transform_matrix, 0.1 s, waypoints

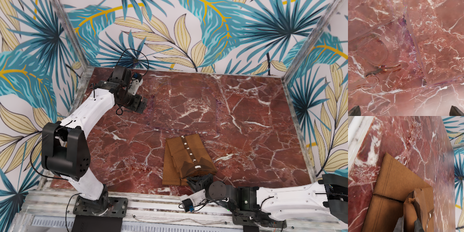R 101 -34 77, 48 72 -50, 56 18 81, 11. L 401 217 152, 45 -17 -88, -35 -94 1, 93. Camera -126 31 884, 54 1 -84, 5 -100 2
right matrix: -0.674 0.562 0.480 0.101 0.667 0.182 0.723 -0.034 0.319 0.807 -0.497 0.077; gripper: 0.011
left matrix: 0.824 -0.347 0.448 0.401 -0.301 -0.938 -0.172 0.217 0.479 0.007 -0.878 0.152; gripper: 0.093

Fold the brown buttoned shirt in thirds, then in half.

right matrix: -0.673 0.561 0.482 0.101 0.664 0.171 0.728 -0.034 0.326 0.810 -0.487 0.077; gripper: 0.000
left matrix: 0.828 -0.339 0.447 0.400 -0.289 -0.941 -0.177 0.217 0.481 0.017 -0.877 0.152; gripper: 0.094
